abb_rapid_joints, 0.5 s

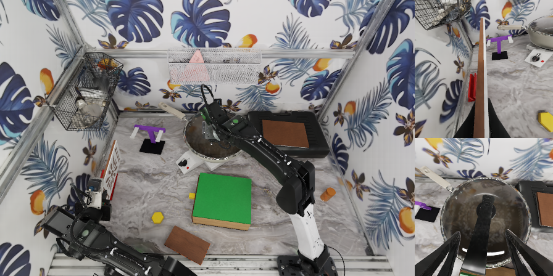R joints 43 125 127 -53 26 29, 464 14 231, 70 6 -71, 8 -100 0, 75. L joints 70 33 29 -38 53 50, 197 411 192, 91 8 -41, -1 -98 -21, 10. Camera -122 54 902, 62 0 -78, 0 -100 1
T_ROB_R: MoveAbsJ [43.4,124.9,126.9,-53.0,26.0,28.6], vmax, fine, tool0;
T_ROB_R: g_MoveTo 75.1;
T_ROB_L: MoveAbsJ [69.6,33.4,29.1,-38.2,53.1,49.8], vmax, fine, tool0;
T_ROB_L: g_MoveTo 10.0;

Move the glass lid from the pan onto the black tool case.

T_ROB_R: g_MoveTo 76.2;
T_ROB_L: MoveAbsJ [63.7,34.5,21.6,-10.2,40.9,37.8], vmax, fine, tool0;
T_ROB_L: g_MoveTo 0.0;
